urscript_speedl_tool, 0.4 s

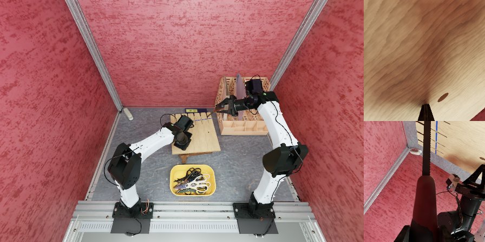R 193 553 536, -83 50 26, 7 54 -84, 29. L 35 751 444, 32 91 27, 49 -40 77, 0. Camera 885, 0 77 63, 100 0 0

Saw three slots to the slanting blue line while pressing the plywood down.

speedl(in_tool([0.068, 0.004, 0.051, 0.01, -0.02, 0.00]), a=5) # right
rq_move(255) # right
speedl(in_tool([0.000, 0.001, 0.001, 0.01, 0.00, -0.02]), a=5) # left
rq_move(255) # left
